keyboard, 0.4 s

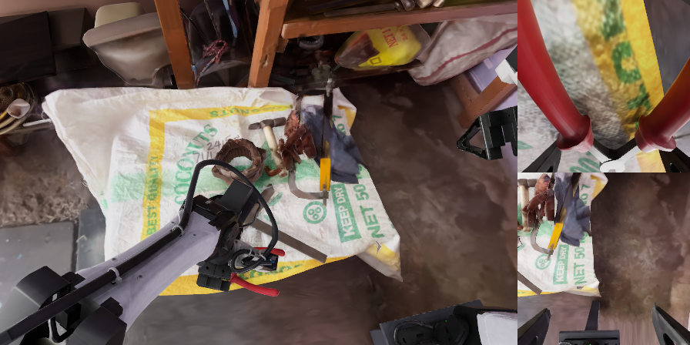R 367 373 276, -9 89 44, 98 0 18, 92. L -77 663 156, -1 100 -1, -19 -1 -98, 92. Camera 679, 0 87 50, 100 0 0

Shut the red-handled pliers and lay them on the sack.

L> w1 x40
